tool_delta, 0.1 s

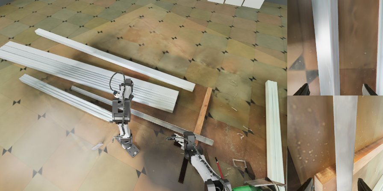R 307 1021 374, 24 73 64, 31 -68 66, 61. L -139 1011 659, -16 98 11, 45 -2 89, 72. Camera 1095, 0 81 59, 100 0 0

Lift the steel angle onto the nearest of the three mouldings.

R512506508499503498499 L499491511504498498499
